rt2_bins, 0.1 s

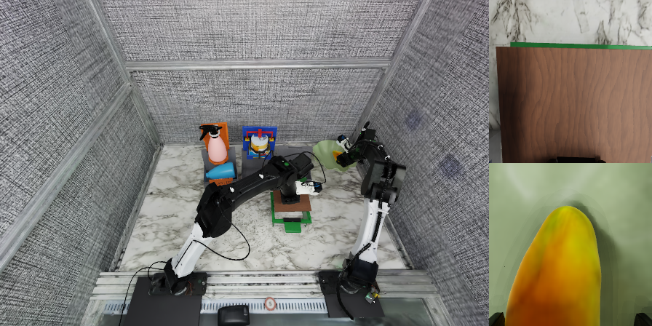R 577 -472 50, 54 3 -84, 42 -88 24, 81. L 275 -127 141, 12 -29 -95, -99 1 -12, 24. Camera -156 56 856, 66 1 -75, -1 -100 -2

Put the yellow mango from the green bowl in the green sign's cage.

0 128 128 127 128 128 128 31 128 128 128 128 128 128 255
